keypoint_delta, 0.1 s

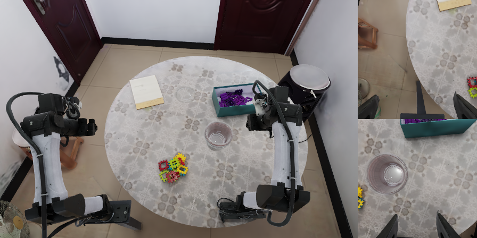R 305 688 431, -5 91 41, 100 3 5, 46. L -397 661 401, 1 88 47, 100 -3 4, 92. Camera 980, -1 83 56, 100 2 0

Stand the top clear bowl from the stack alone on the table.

R494524522496503485482506489
